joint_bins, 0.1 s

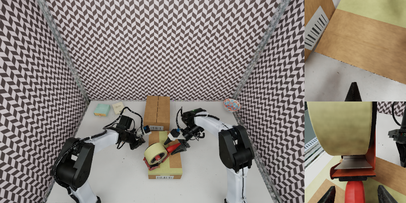R joints 20 118 91 -81 -62 -110, 267 -43 146, -46 77 -45, 87 49 -3, 59. L joints -19 100 58 -19 29 44, 344 102 67, 23 -60 -77, -94 -34 -1, 0. Camera -91 28 856, 70 3 -72, 2 -100 -1

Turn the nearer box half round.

123 108 114 145 129 143 163 128 128 128 128 128 128 2
